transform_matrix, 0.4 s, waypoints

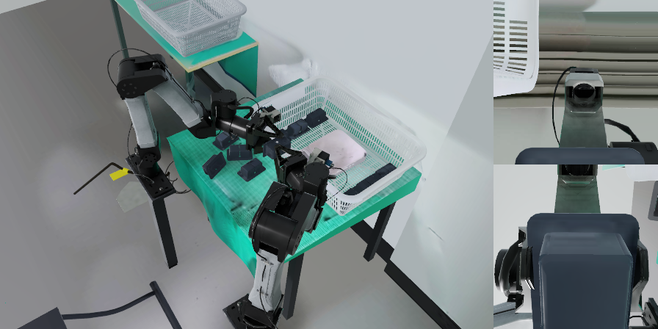R 280 15 212, 8 100 0, 1 0 -100, 44. L 311 55 207, 48 -88 -1, 1 -1 100, 54. Camera -263 -656 1124, 37 56 -74, 84 -55 0
right matrix: 0.997 0.011 0.078 0.280 -0.078 -0.002 0.997 0.015 0.011 -1.000 -0.001 0.212; gripper: 0.044
left matrix: 0.877 0.007 0.480 0.311 0.480 -0.013 -0.877 0.055 0.000 1.000 -0.015 0.207; gripper: 0.054

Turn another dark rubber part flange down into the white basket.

right matrix: 0.996 0.001 0.088 0.286 -0.088 -0.003 0.996 0.023 0.001 -1.000 -0.003 0.207; gripper: 0.028
left matrix: 0.879 0.005 0.477 0.311 0.477 -0.012 -0.879 0.055 0.001 1.000 -0.013 0.207; gripper: 0.049
